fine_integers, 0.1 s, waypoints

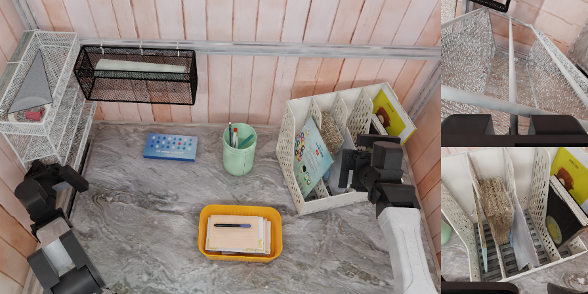R 342 -314 239, 76 -3 -65, -4 -100 0, 74. L 373 569 204, 97 23 -12, -4 -33 -94, 8. Camera -192 26 1134, 57 2 -82, 4 -100 0
34193,-31416,23895,28422,-538,13058,7400,37263,56852,20397,-16113,9037,-12118,770

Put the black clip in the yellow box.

34175,-31419,23850,28431,-530,13032,7400,35889,56196,19997,-16512,8704,-12576,444
